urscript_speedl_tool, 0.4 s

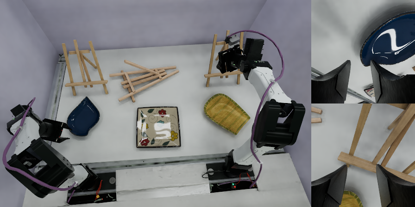R 318 705 590, -30 58 76, 91 -7 42, 50. L -419 817 274, 4 97 23, 23 -24 94, 36. Camera 884, -1 88 47, 100 1 0

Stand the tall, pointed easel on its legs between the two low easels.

speedl(in_tool([0.034, -0.223, 0.126, 0.57, 0.60, -0.41]), a=5) # right
rq_move(120) # right
speedl(in_tool([0.000, -0.001, 0.001, 0.01, 0.00, 0.00]), a=5) # left
rq_move(158) # left
